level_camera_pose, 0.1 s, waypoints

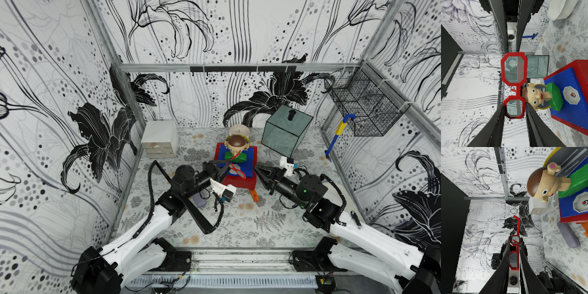R 132 592 378, -76 1 65, 0 100 -1, 17. L 21 595 398, 81 6 59, -3 100 -6, 29. Camera 901, -1 77 63, 100 1 0
R533648345424501565500600499017 L505649349581506559497600494029

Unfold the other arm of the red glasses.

R532647343409500541500600501018 L510646351592504539497600498015
